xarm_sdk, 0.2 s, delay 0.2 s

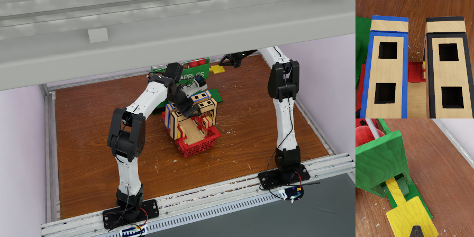R 510 -211 203, 34 62 -71, 87 -49 -1, 0. L 286 -7 207, 14 -64 -76, -98 -20 -1, 89. Camera -598 311 1164, 65 -19 -74, -27 -96 1
right.set_servo_cartesian([509.6, -210.6, 203.1, -179.4, -44.9, 59.9])
right.set_gripper_position(0)
left.set_servo_cartesian([285.5, -7.1, 206.7, -179.1, -40.6, -79.1])
left.set_gripper_position(837)

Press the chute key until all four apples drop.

right.set_servo_cartesian([509.6, -210.6, 203.2, -179.3, -44.9, 59.9])
left.set_servo_cartesian([283.0, -2.8, 200.7, -179.0, -40.2, -79.5])
left.set_gripper_position(846)
